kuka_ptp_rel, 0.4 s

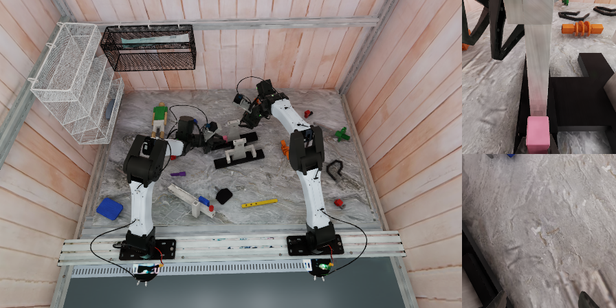R joints 15 141 125 -47 -31 -41, 531 -65 68, 22 60 -77, 91 -41 -6, 58. L joints -17 128 71 21 55 31, 443 27 40, 20 -92 -34, -98 -22 0, 14. Camera -148 -5 966, 49 0 -87, -2 -100 -1

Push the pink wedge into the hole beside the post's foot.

R: GRIP(58.1)
L: PTP_REL {A1 0.07, A2 -0.35, A3 -0.09, A4 -0.03, A5 -0.29, A6 0.10}
L: GRIP(25.2)
